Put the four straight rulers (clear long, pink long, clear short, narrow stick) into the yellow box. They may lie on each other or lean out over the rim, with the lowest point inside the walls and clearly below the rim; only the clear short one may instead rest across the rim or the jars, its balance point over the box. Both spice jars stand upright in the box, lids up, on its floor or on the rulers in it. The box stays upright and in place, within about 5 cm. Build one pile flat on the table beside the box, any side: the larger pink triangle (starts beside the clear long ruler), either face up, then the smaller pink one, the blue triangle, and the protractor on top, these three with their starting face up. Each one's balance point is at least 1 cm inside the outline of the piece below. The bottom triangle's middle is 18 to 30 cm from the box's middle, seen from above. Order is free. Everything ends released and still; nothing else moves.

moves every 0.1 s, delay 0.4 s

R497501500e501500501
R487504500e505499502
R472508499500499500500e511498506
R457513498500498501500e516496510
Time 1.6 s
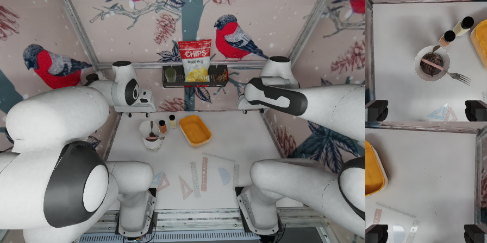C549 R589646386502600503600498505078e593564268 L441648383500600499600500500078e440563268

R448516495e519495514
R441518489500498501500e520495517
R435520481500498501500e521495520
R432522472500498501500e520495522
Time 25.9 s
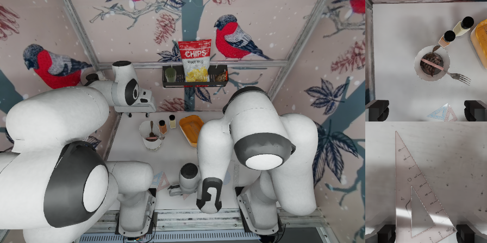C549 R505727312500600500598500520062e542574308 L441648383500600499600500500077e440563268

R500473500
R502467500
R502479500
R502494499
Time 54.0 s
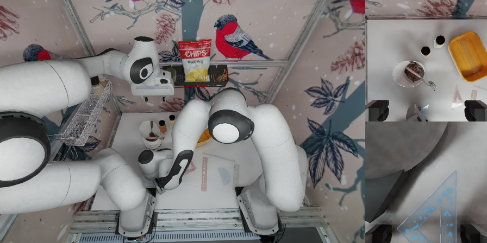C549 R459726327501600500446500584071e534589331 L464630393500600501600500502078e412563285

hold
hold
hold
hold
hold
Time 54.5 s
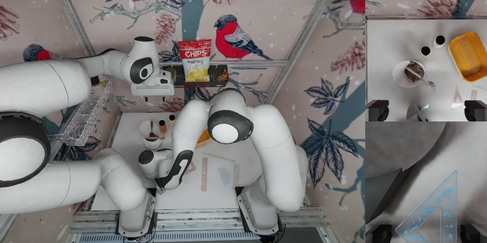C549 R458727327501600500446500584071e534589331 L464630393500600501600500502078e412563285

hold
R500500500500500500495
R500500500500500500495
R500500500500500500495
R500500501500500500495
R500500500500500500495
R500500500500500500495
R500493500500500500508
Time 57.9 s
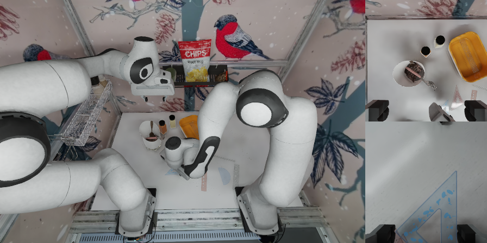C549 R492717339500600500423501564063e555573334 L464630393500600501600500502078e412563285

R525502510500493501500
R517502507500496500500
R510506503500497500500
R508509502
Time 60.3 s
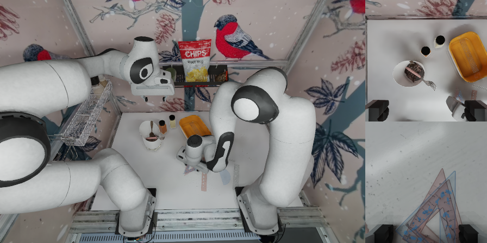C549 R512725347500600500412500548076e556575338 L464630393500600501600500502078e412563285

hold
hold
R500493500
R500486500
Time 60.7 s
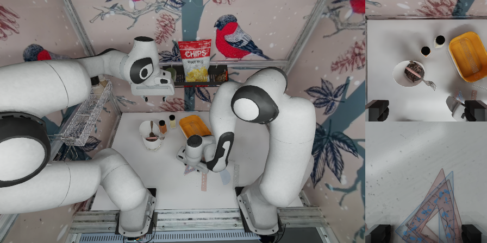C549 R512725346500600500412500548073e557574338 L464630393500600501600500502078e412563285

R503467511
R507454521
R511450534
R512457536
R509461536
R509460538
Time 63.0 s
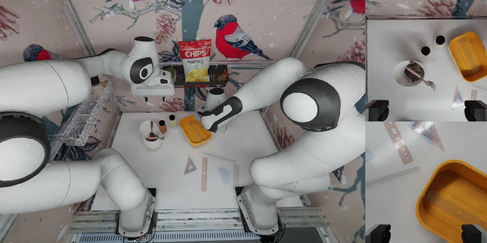C549 R549688401500600501419500558073e584559320 L464630393500600501600500502078e412563285

R595486507500506501500e517500500
R571489500500505501500e513500499
R539494498e507500499
R511498499e502500500
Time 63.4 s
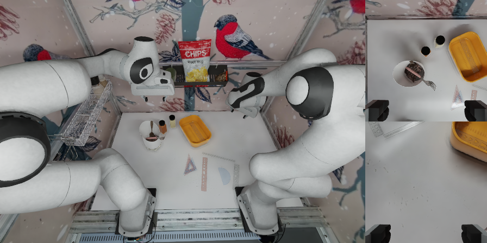C549 R598680418501600500426500568073e592559322 L464630393500600501600500502078e412563285

R498501500
R497501500
hold
hold
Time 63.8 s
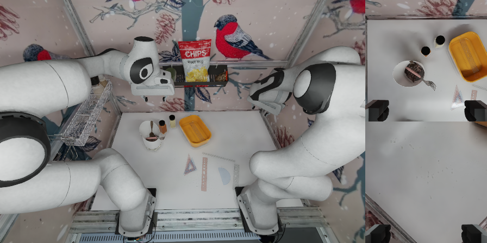C549 R619677417500600500429500571073e597559322 L464630393500600501600500502078e412563285

L505503501e502499502
L519511502501501500500e508495509
L540524503502502501500e519491518
L559538500502503502500e530487527
L571549495502503502500e540487533
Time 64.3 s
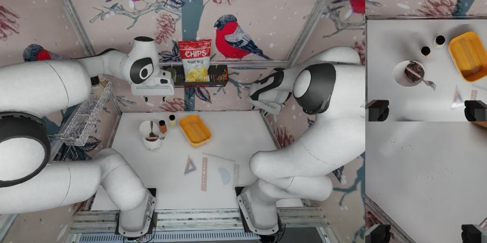C549 R618677417500600500429500571073e596559322 L464630393500600501600500502078e414562287

L576559486502503502500e546489535
L577568475502504501500e552493535
L574576463502504500500e557498533
L565579452501504499500e560503529
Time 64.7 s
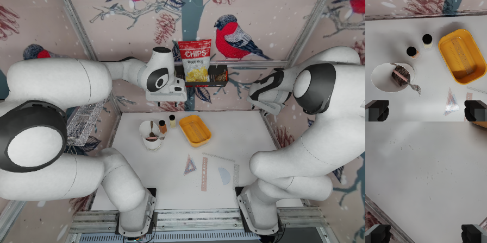C549 R618677417500600500429500571073e596559322 L486645393498600503600502497078e424559295

L554579443499503498500e561509525
L541574439498502498500e558513520
L528567439498502498500e554516515
L518557443e547517509
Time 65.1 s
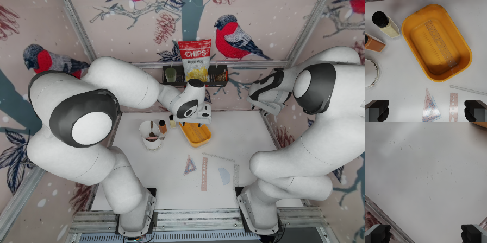C549 R618677417500600500429500571073e596559322 L516676378497600505599504490078e446558309

L510546450498500499500e539516505
L503533465e527513504
L500517481e515508501
L501505492e504502499
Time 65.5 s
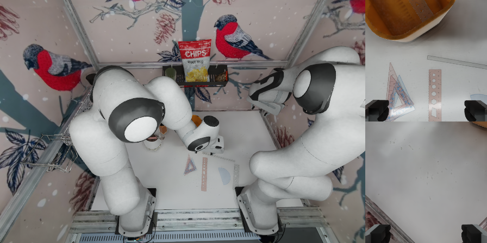C549 R618677417500600500429500571073e596559322 L530705351499600502599501487078e468564316

hold
hold
hold
hold
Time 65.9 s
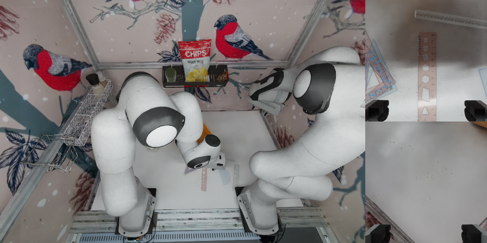C549 R618677417500600500429500571073e596559322 L530714341500600501599501488078e477568317

L501505501500500499494
L501511503499501499494
L501517502499501499489
L502517501500500500489
L502514499500500500489
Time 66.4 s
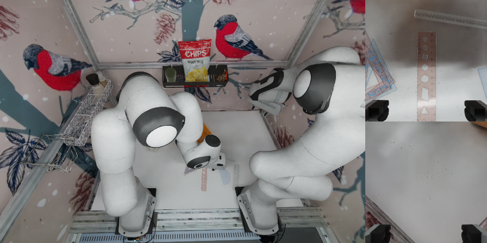C549 R618677417500600500429500571073e596559322 L531714341500600501599500488076e479569318

L501512499500500500489
L500510501500500500489
L501509500500500500492
L502505500500500500507
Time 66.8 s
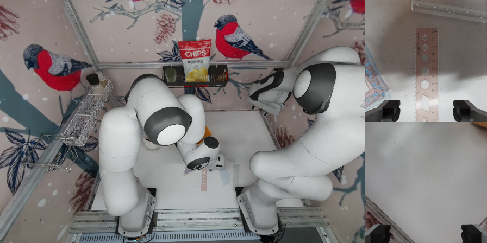C549 R618677417500600500429500571073e596559322 L531720342500600500599500487053e483572321

L501505500
L500505500
L500505500
L501504500
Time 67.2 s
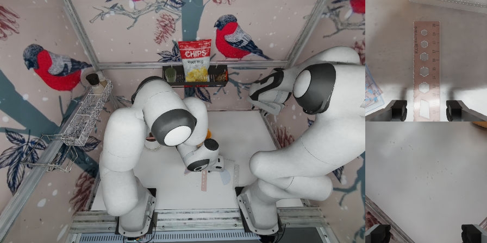C549 R618677417500600500429500571073e596559322 L531724342500600500599500487040e486574322

L501503500
L501503500
L501504500
L501503500
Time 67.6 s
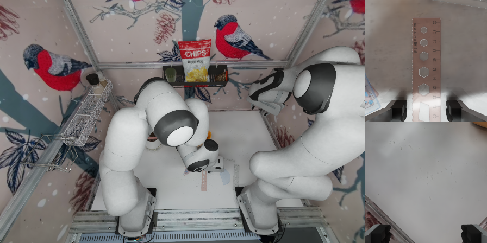C549 R618677417500600500429500571073e596559322 L531725342500600500599500487040e487575322

L501503500
L501503500
L501503500
L501503500
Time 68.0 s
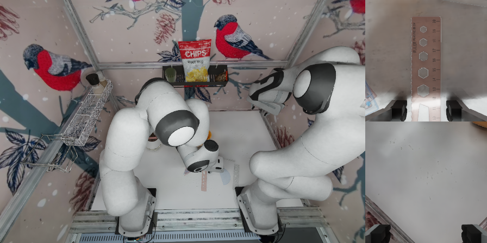C549 R618677417500600500429500571073e596559322 L531725342500600500599500487040e487576322

L501503500
L501503500
L501503500
L501503500
L501503500
L501503500
L501503500
L501503500
L501503500
L501502500
L501500500
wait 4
L500500500500500500495
L500500500500500500495
L500500500500500500495
L500500500500500500495
L500500500500500500495
L500500500500500500495
L500500500500500500508
L500500500
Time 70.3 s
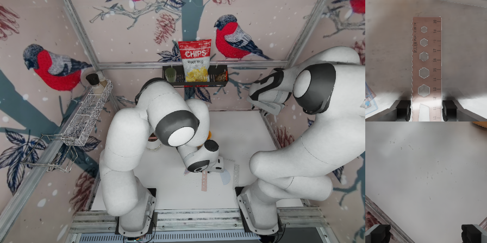C549 R618677417500600500429500571073e596559322 L531725342500600500599500487031e487576322

L500500500
L500492501
L500485501
L499473500
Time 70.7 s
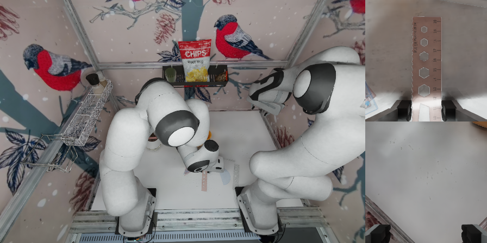C549 R618677417500600500429500571073e596559322 L531725342500600500599500487030e487575322

L498469499
L498464499
L498462499
L498477499
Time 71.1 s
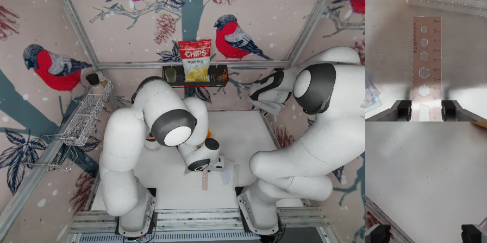C549 R618677417500600500429500571073e596559322 L531720342500600500599500487030e482572320

L498493500
L499506500
L501503500
hold
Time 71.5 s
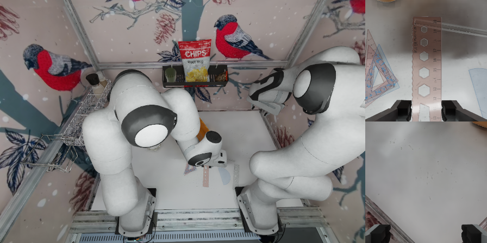C549 R618677417500600500429500571073e596559322 L531707342500600500599500487030e473565315

hold
hold
hold
hold
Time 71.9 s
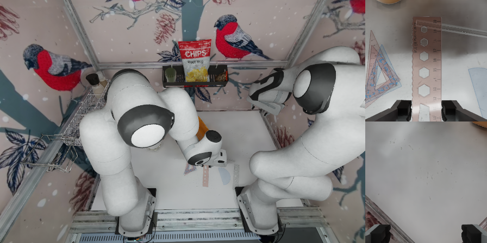C549 R618677417500600500429500571073e596559322 L531707342500600500599500487030e471564315

hold
L498487512500497500500
L497475524500494500500
L496478535500492500500
L497492534500493500500
L498504533500493500500
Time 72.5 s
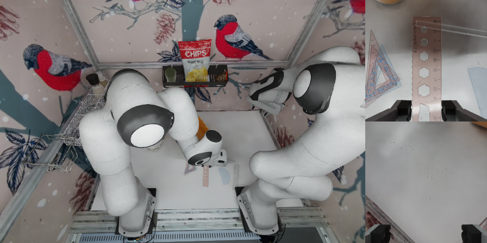C549 R618677417500600500429500571073e596559322 L531706343500600500599500489030e469564315

L499502534500493500500
L498499536500493500500
L497500535500493500500
L498502535500492500500
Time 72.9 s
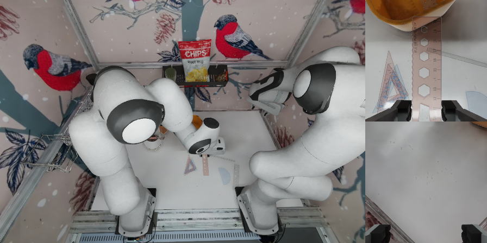C549 R618677417500600500429500571073e596559322 L529700357500600500600500501030e465562316

L498501535500492501500
L498500535500493501500
L498500535500493500500
L498501535500492500500
